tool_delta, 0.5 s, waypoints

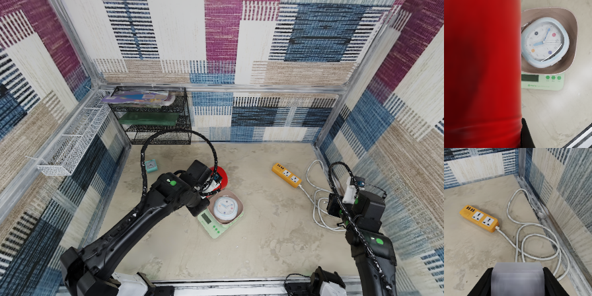R 444 636 339, 27 54 80, 95 0 -32, 49. L -67 654 330, 16 93 34, 65 16 -74, 7. Camera 872, 2 74 67, 100 -2 0

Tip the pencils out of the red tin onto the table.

R500500500500499500458 L625565546458544457493
